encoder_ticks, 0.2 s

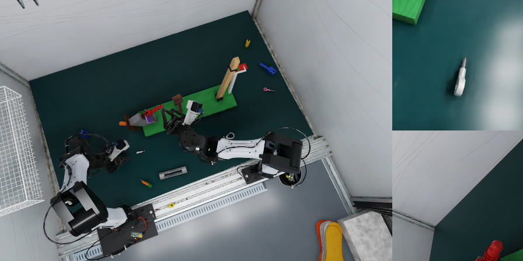R joints 58 92 45 37 41 63, 326 8 206, 95 28 -13, 6 -56 -83, 52. L joints 11 98 52 -53 41 88, 254 244 45, 2 -67 -74, -96 -22 18, 30. Camera 9 12 1093, 23 -8 -97, -34 -94 0
2703,3093,2558,2471,2510,2767,52,2178,3158,2637,1441,2515,3050,30

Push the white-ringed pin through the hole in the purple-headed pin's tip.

2703,3093,2558,2471,2510,2767,52,2181,3180,2657,1419,2555,3225,30
